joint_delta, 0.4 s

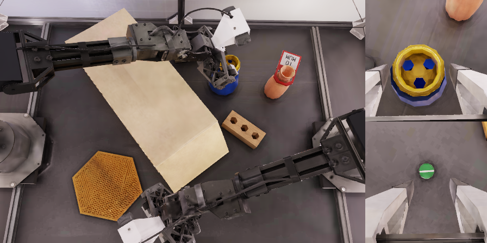R joints 17 29 -1 10 39 -21, -178 46 64, -24 35 -91, 84 54 -1, 37. L joints 20 31 -13 2 32 -2, 216 -126 128, 23 -60 -77, -94 -35 0, 61. Camera -148 -5 773, 30 0 -95, 1 -100 1

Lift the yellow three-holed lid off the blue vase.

R500500500500500500499 L500495496502506498500
